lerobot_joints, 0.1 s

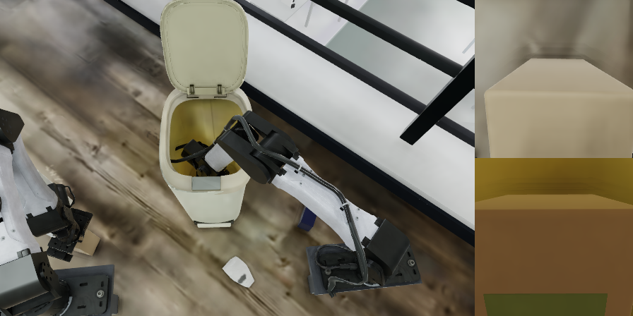R joints 44 175 105 -15 2 50, 322 -2 69, 8 5 -100, -10 -99 -6, 54. L joints 18 164 39 41 -9 -51, 191 403 93, 6 20 -98, 94 -35 -2, 92. Camera -75 1 1088, 44 -9 -89, -10 -99 5
{"right_j1.pos": 43.9, "right_j2.pos": 174.7, "right_j3.pos": 104.6, "right_j4.pos": -15.1, "right_j5.pos": 1.7, "right_j6.pos": 49.8, "right_grip.pos": 59, "left_j1.pos": 17.9, "left_j2.pos": 164.4, "left_j3.pos": 39.2, "left_j4.pos": 41.4, "left_j5.pos": -9.3, "left_j6.pos": -51.1, "left_grip.pos": 100}

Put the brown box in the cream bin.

{"right_j1.pos": 43.9, "right_j2.pos": 174.9, "right_j3.pos": 104.3, "right_j4.pos": -15.4, "right_j5.pos": 1.9, "right_j6.pos": 48.7, "right_grip.pos": 47, "left_j1.pos": 18.2, "left_j2.pos": 164.6, "left_j3.pos": 39.8, "left_j4.pos": 41.9, "left_j5.pos": -8.8, "left_j6.pos": -49.8, "left_grip.pos": 100}
